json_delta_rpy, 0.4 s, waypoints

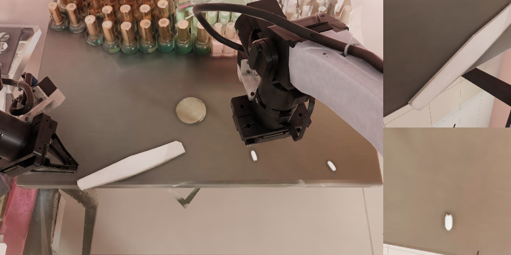R 331 -111 66, 6 2 -100, 26 -96 -1, 33. L 280 181 59, -6 -65 -76, 0 -76 65, 2. Camera 3 3 703, 47 -1 -88, 1 -100 2

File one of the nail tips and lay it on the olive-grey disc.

{"right": {"position": {"x": 6.7, "y": -4.3, "z": -28.3}, "rotation": {"roll": -0.8, "pitch": 0.1, "yaw": -0.7}}, "left": {"position": {"x": 2.3, "y": -1.6, "z": 0.5}, "rotation": {"roll": -1.4, "pitch": -0.8, "yaw": 0.0}, "grip": 0.01}}
